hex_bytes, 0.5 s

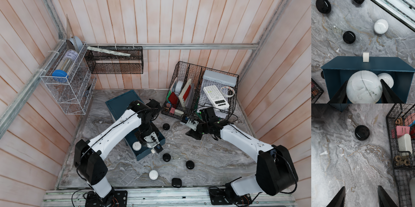R 192 787 436, -47 81 36, 44 -14 89, 50. L -29 708 326, 17 98 -11, -83 8 -55, 48. Camera 888, 0 78 63, 100 0 0

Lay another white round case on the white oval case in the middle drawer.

8008008008008008007F07A07F280A82B8007EA8CE
